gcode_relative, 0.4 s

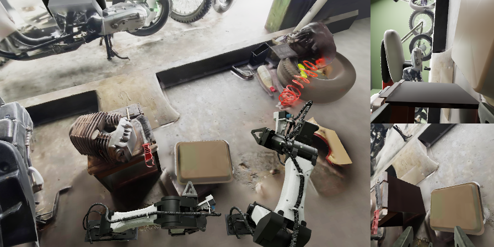R 287 -313 145, 73 42 -55, 3 -82 -58, 45. L 177 -46 -157, 100 -5 -4, -4 -9 -99, 93. Camera -143 -3 865, 56 -3 -83, -4 -100 0

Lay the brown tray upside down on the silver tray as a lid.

T1 G91 G1 X0.0 Y0.0 Z0.0 A0.0 B0.0 C0.0 S45.8
T2 G91 G1 X0.0 Y-0.1 Z-0.2 A-0.2 B0.3 C0.0 S93.7
